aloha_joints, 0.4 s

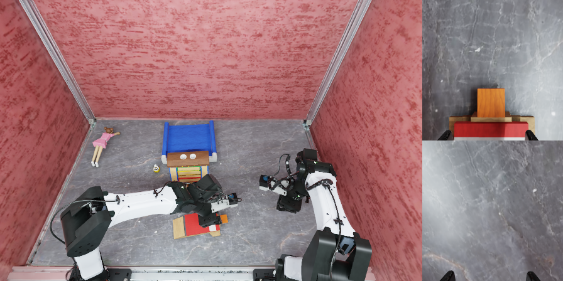R joints -11 76 60 -70 -13 -79, 229 -313 124, 11 21 -97, 93 -37 3, 55. L joints -59 105 71 -27 11 18, 199 -87 72, 8 -49 -87, -98 -18 1, 56. Camera -126 -62 893, 64 0 -77, 0 -100 0
[-1.027, 1.829, 1.238, -0.478, 0.191, 0.314, 0.59, -0.197, 1.333, 1.048, -1.218, -0.225, -1.382, 0.57]

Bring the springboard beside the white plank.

[-1.039, 1.894, 1.232, -0.404, 0.184, 0.303, 0.60, -0.197, 1.333, 1.048, -1.218, -0.225, -1.382, 0.59]
